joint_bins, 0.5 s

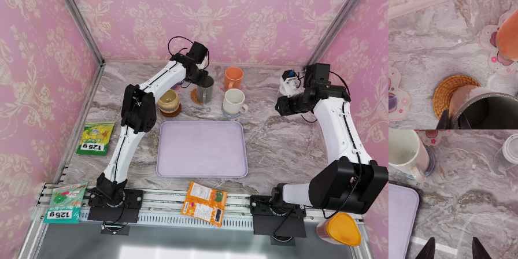R joints -5 77 70 -55 -10 -19, 323 -308 205, 47 12 -87, 26 -97 0, 38. L joints -29 141 133 -48 -4 -7, 531 11 111, 50 -21 -84, -37 -93 1, 11. Camera -151 -1 841, 49 3 -87, 5 -100 0

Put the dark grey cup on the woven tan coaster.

128 128 128 128 128 128 107 129 129 124 133 129 129 0
